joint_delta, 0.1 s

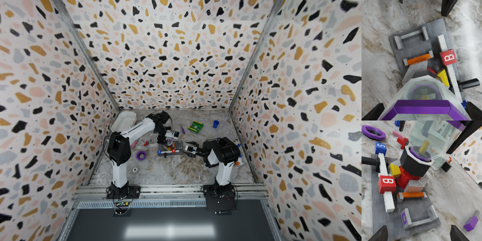R joints 16 108 16 72 -45 -42, 285 -100 63, 45 86 -24, 84 -30 45, 70. L joints -33 116 99 -66 17 68, 319 33 123, -4 -33 -94, -97 22 -4, 91. Camera -138 -48 898, 64 -2 -77, -1 -100 1

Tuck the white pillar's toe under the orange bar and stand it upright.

R500500500500500500501 L503502502498519502502
